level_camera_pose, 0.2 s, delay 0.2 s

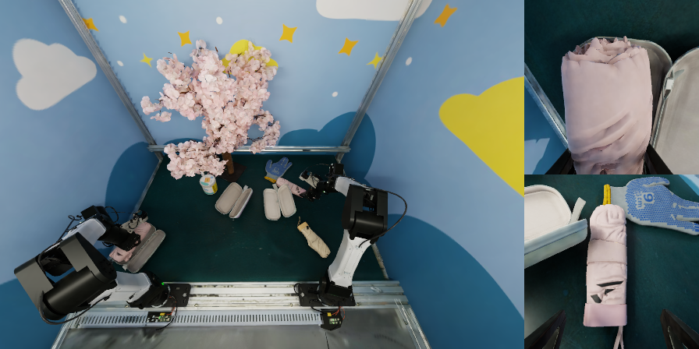R 238 741 511, -57 71 42, 48 -13 87, 90. L -543 757 244, -12 98 17, 90 17 -39, 51. Camera 803, 1 78 63, 100 -2 0
R560685378443571542548487587090 L364689311488598517590517461051

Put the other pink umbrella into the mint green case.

R559684378443570543548486587090 L363691311492599514591513460064
